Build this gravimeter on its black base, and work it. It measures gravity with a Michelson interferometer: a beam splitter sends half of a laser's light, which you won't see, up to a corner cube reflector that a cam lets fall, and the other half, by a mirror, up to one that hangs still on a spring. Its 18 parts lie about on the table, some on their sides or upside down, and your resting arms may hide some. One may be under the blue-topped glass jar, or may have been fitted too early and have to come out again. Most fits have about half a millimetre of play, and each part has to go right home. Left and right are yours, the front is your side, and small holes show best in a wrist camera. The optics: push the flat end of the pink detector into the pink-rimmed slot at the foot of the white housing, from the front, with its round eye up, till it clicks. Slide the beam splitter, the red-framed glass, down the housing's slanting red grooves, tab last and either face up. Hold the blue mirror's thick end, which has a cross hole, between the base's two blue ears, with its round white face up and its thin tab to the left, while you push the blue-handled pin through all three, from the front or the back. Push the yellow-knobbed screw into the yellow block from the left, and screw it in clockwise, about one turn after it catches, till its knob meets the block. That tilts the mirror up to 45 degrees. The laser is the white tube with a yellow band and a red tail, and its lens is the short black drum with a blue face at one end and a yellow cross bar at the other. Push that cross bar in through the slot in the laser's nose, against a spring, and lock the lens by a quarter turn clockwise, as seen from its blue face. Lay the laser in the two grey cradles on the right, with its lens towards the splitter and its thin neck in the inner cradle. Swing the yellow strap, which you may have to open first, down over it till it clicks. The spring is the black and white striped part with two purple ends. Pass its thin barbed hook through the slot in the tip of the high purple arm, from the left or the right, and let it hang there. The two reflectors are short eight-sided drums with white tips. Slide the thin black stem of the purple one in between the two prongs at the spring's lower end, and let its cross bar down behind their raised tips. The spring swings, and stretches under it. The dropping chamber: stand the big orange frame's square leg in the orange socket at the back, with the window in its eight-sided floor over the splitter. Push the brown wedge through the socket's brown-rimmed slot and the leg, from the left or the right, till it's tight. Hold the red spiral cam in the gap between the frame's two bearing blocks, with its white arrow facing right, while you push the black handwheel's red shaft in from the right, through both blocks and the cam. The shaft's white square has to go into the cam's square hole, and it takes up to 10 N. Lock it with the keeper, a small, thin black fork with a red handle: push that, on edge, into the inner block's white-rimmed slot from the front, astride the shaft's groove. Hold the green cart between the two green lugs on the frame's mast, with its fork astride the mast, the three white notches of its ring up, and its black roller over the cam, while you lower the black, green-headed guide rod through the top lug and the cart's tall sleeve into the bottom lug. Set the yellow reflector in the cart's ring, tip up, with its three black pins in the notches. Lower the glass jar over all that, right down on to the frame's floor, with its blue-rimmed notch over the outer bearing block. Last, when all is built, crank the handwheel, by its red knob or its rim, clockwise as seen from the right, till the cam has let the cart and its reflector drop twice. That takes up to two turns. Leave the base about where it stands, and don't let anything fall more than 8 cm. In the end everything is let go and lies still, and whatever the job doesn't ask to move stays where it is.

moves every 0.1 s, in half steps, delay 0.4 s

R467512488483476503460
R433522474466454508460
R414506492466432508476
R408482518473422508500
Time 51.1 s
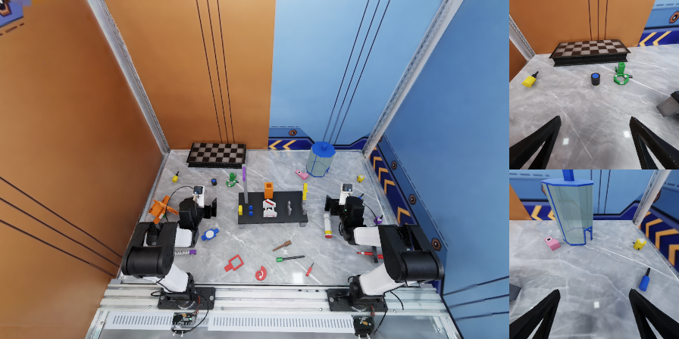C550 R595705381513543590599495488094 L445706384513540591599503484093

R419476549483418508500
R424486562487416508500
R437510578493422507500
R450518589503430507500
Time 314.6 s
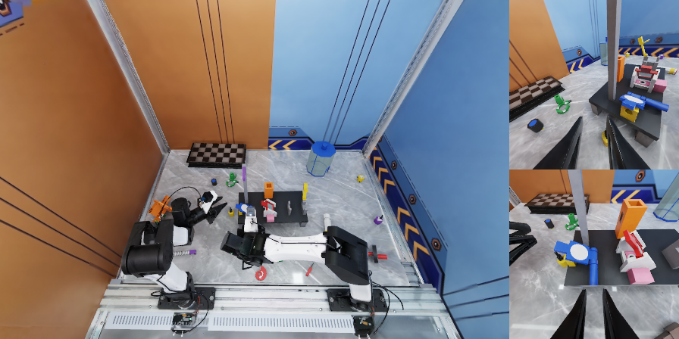C550 R496699349501553585600499499022 L468697371576518562561510422032

L486492507511486502500
L484470520518486502500
L487468520519488501500
L488470518516488501500
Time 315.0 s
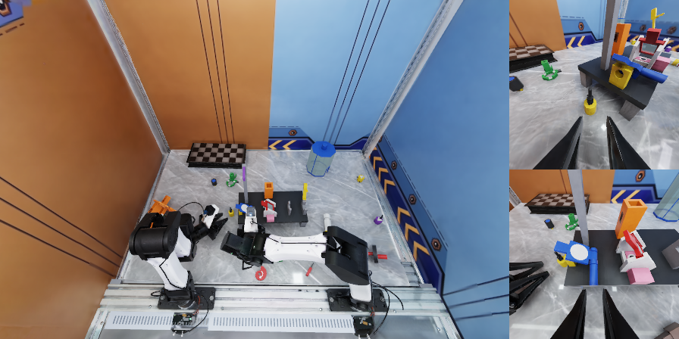C550 R496699349501553585600499499022 L468713362571530564568495427032

L489470517516490501500
L491474513514492500500
L493476510514494500500
L496478509512498501500
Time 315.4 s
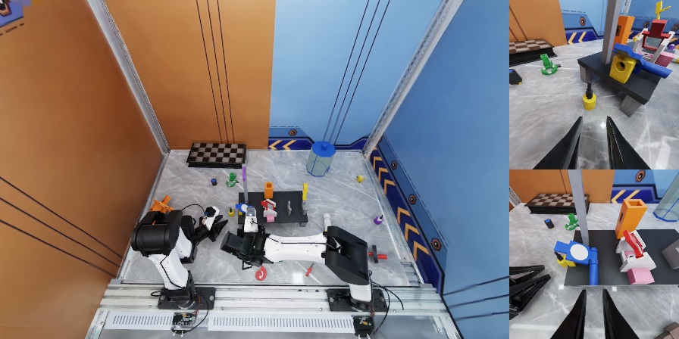C550 R496699349501553585600499499022 L467714362569531565570495429032

L498486506507500500500
L499492504
L501494503
L501496503
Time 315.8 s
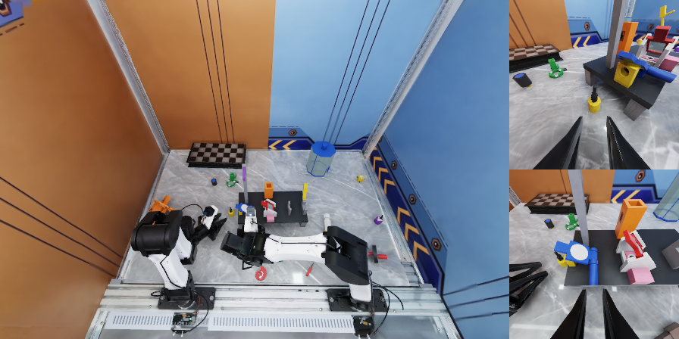C550 R496699349501553585600499499022 L466712363567528569572498431032

hold
hold
hold
hold
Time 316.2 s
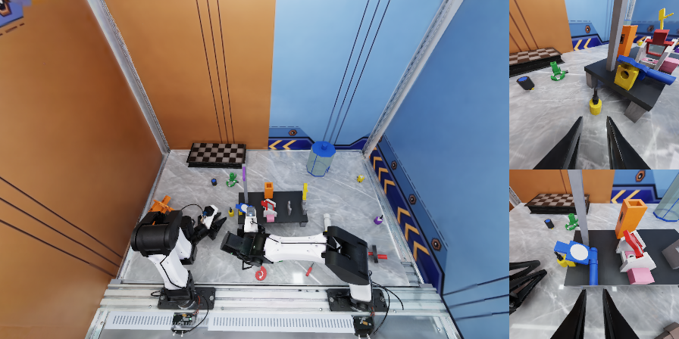C550 R496699349501553585600499499022 L466711363566527570573500431032

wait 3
L510504517502496501507
L518506531502494501507
L519508537502490501500
L514514533498488499500
L510516528498488499500
